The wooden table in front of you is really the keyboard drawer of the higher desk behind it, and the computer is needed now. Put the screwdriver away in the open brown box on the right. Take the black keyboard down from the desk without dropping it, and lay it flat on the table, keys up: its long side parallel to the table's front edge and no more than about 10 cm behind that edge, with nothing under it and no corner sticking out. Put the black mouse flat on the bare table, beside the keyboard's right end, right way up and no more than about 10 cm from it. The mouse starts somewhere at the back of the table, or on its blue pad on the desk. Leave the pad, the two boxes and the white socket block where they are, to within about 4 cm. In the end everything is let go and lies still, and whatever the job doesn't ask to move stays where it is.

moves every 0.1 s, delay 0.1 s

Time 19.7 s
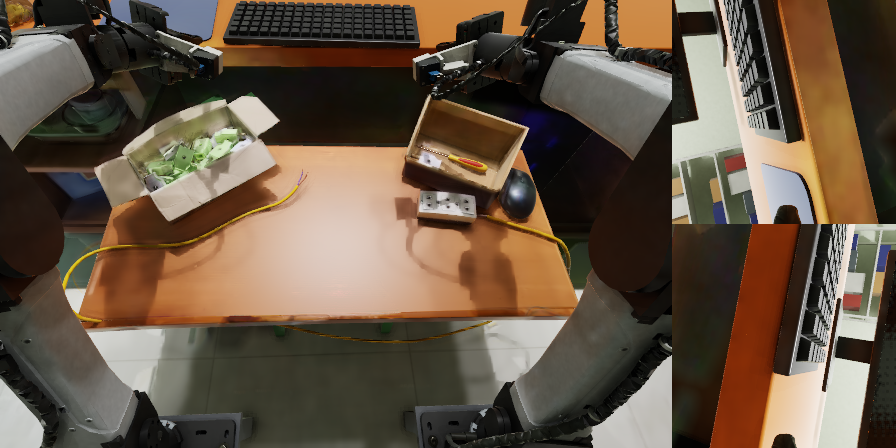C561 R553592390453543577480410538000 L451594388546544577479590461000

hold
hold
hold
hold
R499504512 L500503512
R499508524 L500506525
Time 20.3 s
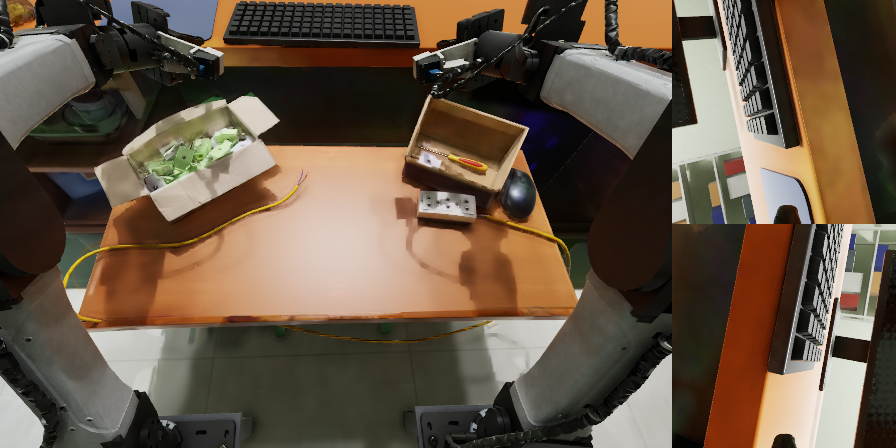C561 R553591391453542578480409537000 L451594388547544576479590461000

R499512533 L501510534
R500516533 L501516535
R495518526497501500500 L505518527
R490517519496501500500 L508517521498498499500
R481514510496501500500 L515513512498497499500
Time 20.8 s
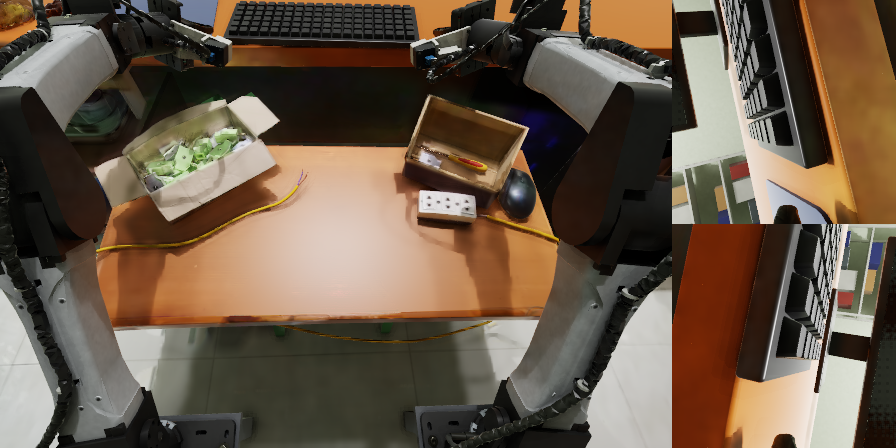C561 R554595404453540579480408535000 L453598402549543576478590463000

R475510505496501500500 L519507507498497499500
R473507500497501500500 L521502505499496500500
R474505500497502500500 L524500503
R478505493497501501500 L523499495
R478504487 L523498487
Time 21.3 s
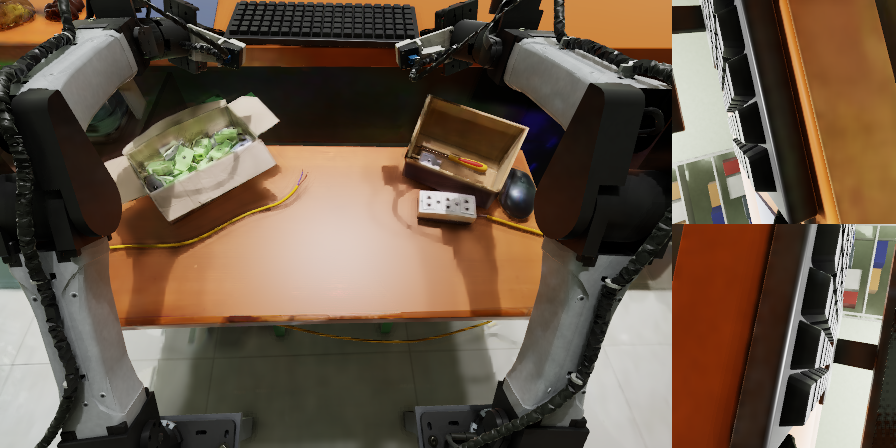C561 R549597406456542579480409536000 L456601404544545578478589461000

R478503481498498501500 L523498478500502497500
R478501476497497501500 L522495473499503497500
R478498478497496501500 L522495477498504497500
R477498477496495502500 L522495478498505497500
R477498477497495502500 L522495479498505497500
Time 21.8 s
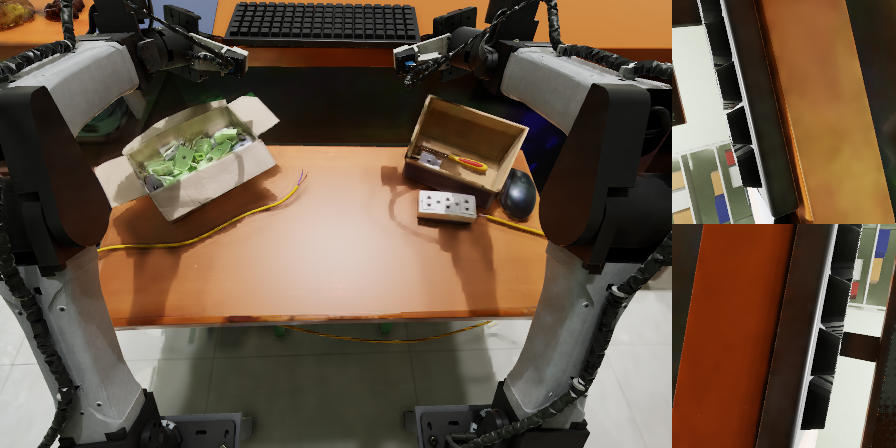C561 R549598404459541581480409536000 L456601399541544580478590462000

R477498475496495502500 L522495476498505496500
R477498478496494502500 L522495479497506496500
R476498479496494502500 L522495481498506496500
R476498479496494502500 L522495481498506496500
R476498477496494502500 L522495478498506496500
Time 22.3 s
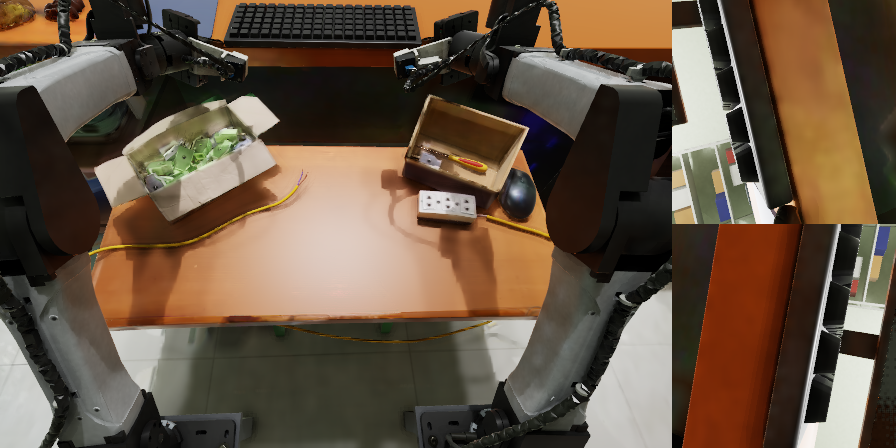C561 R550598401460541582480409536000 L456601396541544580478590462000

R476498476496493502500 L522495477497506496500
R476498477496493502500 L522495479498506496500
R476498480496493502500 L517492485499504497500
R477498483496494502500 L505488490
R477498484497494502500 L499485493
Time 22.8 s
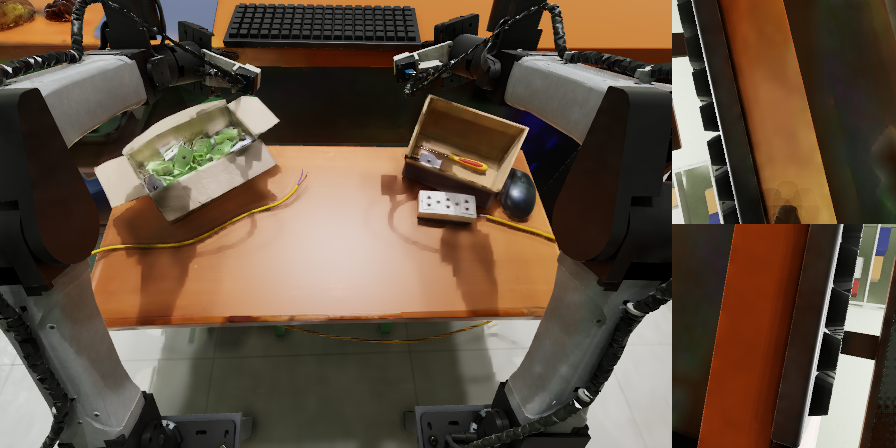C561 R549598399459541582480409536000 L464604392547545576478589460000

R477498484497494502500 L496485494
R477498484497494502500 L496485494
R479498486497494502500 L496485495
R483498490497495502500 L496490497
R489499494498496502500 L497498499
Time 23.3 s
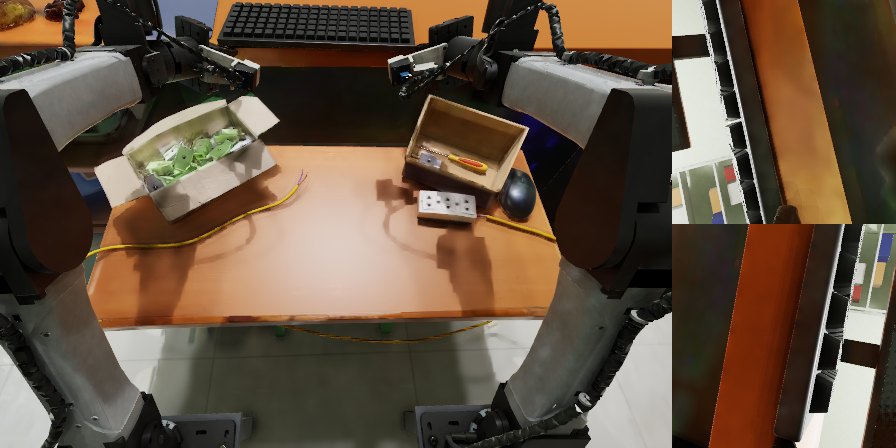C561 R545597396456543579480410538000 L463599390547543577479590462000

R496500498 L498504501
L500505501
L500504502
R502499501 L500503502
R502499501 L500503501
R502500501 L500503501
R502499501 L500504501
R502499501 L500504501
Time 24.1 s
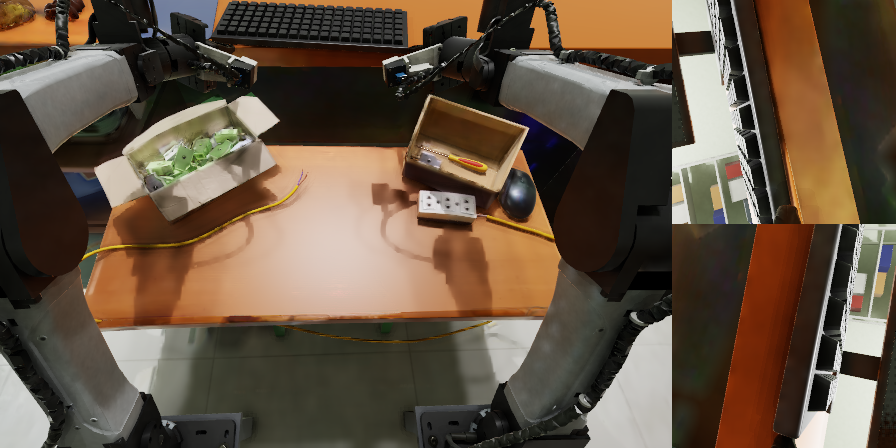C561 R543598395454543577480410538000 L463598390547543577479590462000

R502499501 L500504501
R502499501 L500504501
R503499501 L500504501
R502499501 L500504501
R502499501 L500504501
R503499502 L500504501
R502499501 L500503500
R502499501
R502499501
R502499501
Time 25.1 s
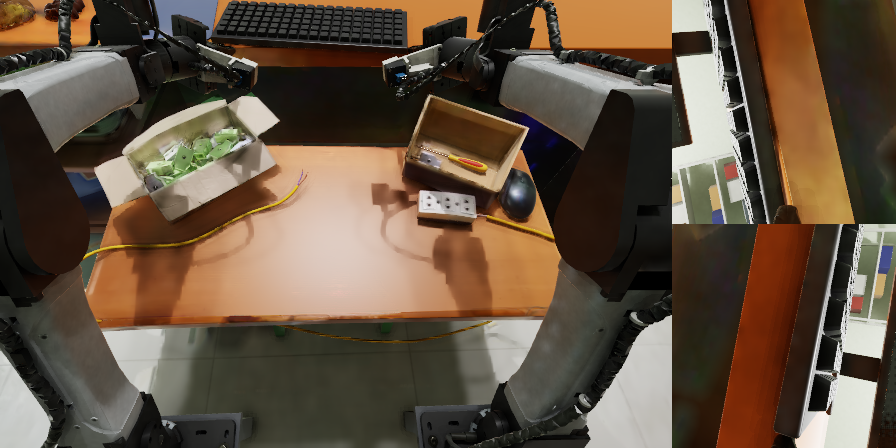C561 R543598395454543577480410538000 L463600390547544577479590462000

R505498493505507501517 L500497493502500499514
R507496484509513502517 L501493486505499497508
R503495484512519503524 L503490479507499496511
R498484494517524502512 L504475477511499495500
R499476507521529502517 L509458482517498494518
R504478510521532503512 L514453486520498494514
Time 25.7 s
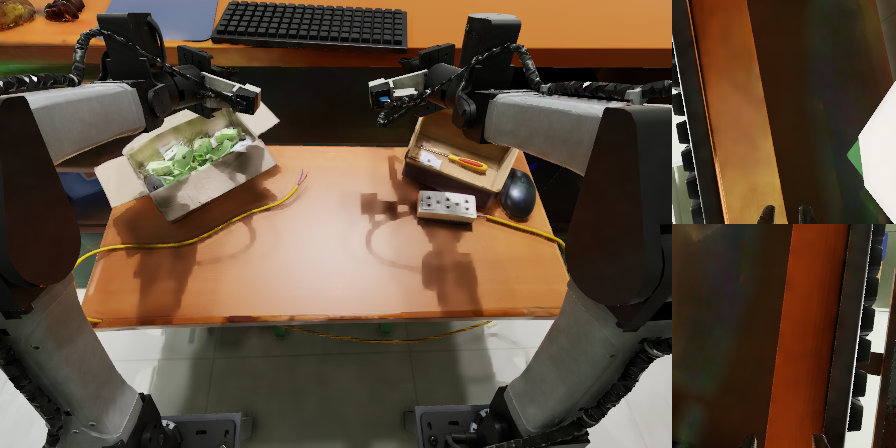C561 R538602387459539582486408536029 L464607383547543577483590460016

R510479513521534503515 L520458489520498493519
R514480514521535504509 L523466491518498493512
R520483520518532504505 L523469493517498494518
R525494522514528503500 L519469494516497494512
R529503523509524502500 L513466496515496495507
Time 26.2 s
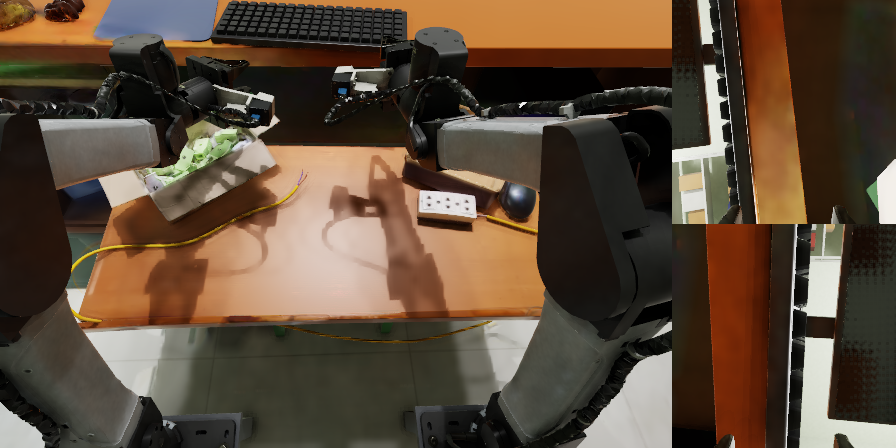C561 R531596389480519596496402519047 L472604378549527583490596474050

R527499518507520502500 L507467498513496496500
R523493515507516502500 L505468498511497497512
R520492513506513501500 L505470497511497497512
R518495513505511501500 L507474495510497497507
R517500513503510501500 L509475494509498497500
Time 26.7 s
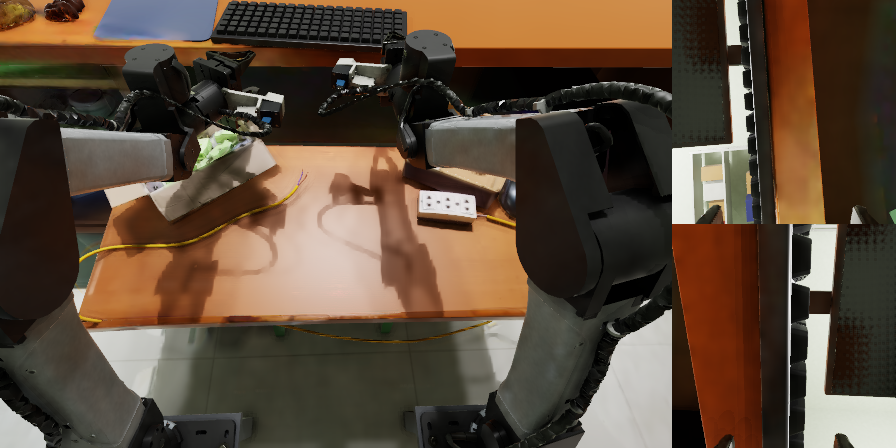C561 R534595393488515598499401515047 L474601378548520586493598481061

R517504513502510500500 L510475494509498497500
R517505511502510500500 L506475496508498497500
R518506509502510500500 L503477497507497498500
R519507507501510500500 L501477498506498498500
R519506507501510500500 L500479498505498499500
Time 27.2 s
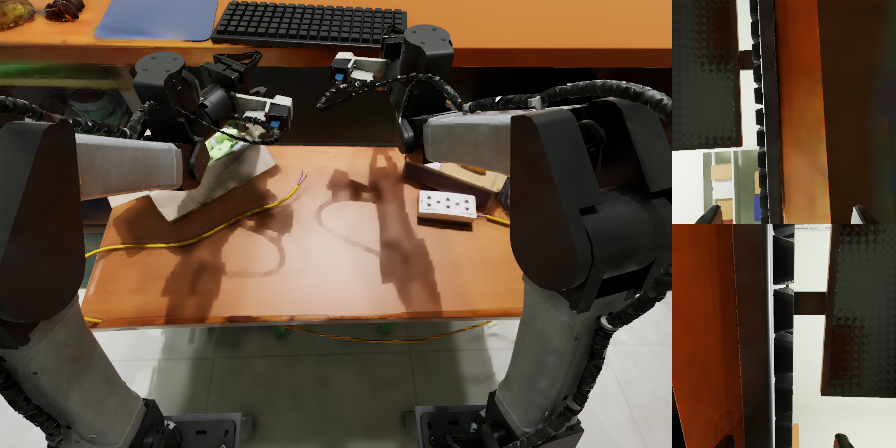C561 R533594395488514598499401514047 L477600377548515586495599486062

R519505506501510500500 L500481497505498499500
R519505506501510500500 L500481497504498499500
R517504505501509500500 L500483498504499499500
R513501504502507500500 L500486499503499499500
R509497502502505500500 L500493500
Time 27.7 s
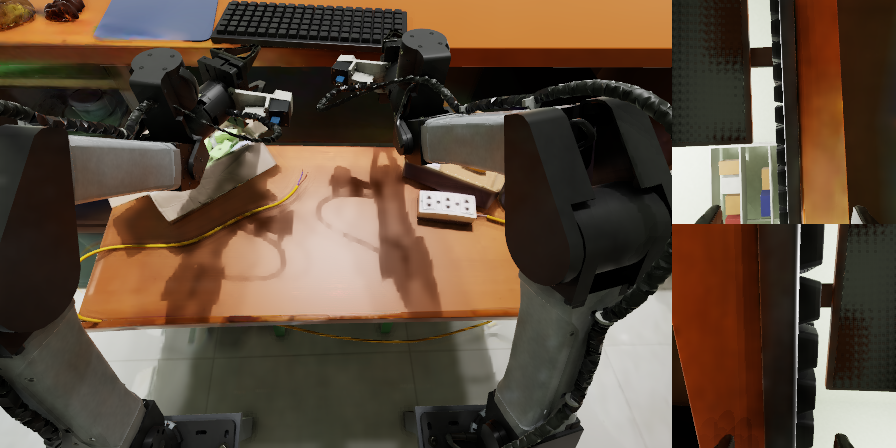C561 R535597395493515599499401515047 L477596376547511587496599489062

R506495502502503500500
R504495501
R502497500 L500502500
L500502500
hold
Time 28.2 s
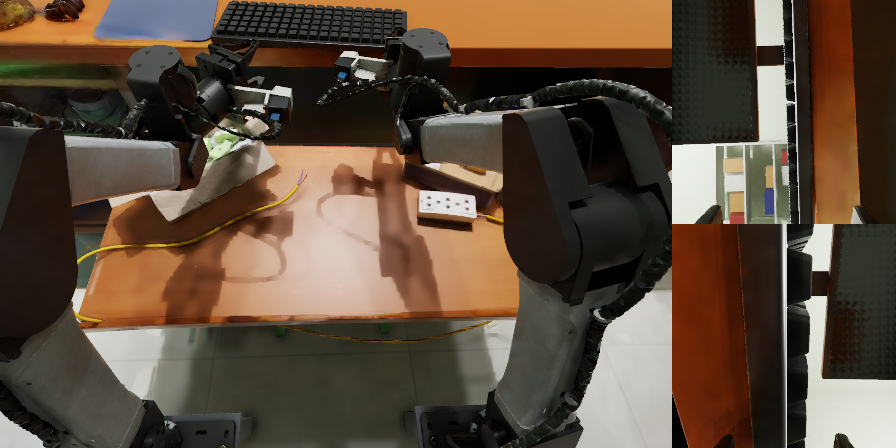C561 R537596396496513599500401513047 L477594376547510588497599490062

hold
hold
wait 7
R500501500500500500460
R500501500500500500460
R500501500500500500472
